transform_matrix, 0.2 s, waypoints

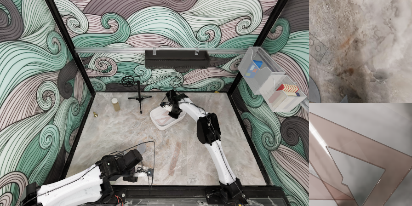R 501 -88 23, 27 -5 -96, 83 -50 25, 31. L 105 139 88, 25 -36 -90, -94 12 -31, 0. Camera -121 54 884, 65 1 -76, 1 -100 0
right matrix: 0.497 0.826 0.265 0.501 0.863 -0.503 -0.051 -0.088 0.091 0.254 -0.963 0.023; gripper: 0.031
left matrix: -0.216 -0.943 0.252 0.105 -0.926 0.116 -0.359 0.139 0.310 -0.311 -0.899 0.088; gripper: 0.000

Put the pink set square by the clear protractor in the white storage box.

right matrix: 0.486 0.820 0.303 0.508 0.863 -0.506 -0.016 -0.085 0.140 0.269 -0.953 0.036; gripper: 0.029
left matrix: -0.218 -0.935 0.279 0.111 -0.908 0.090 -0.408 0.131 0.357 -0.342 -0.869 0.099
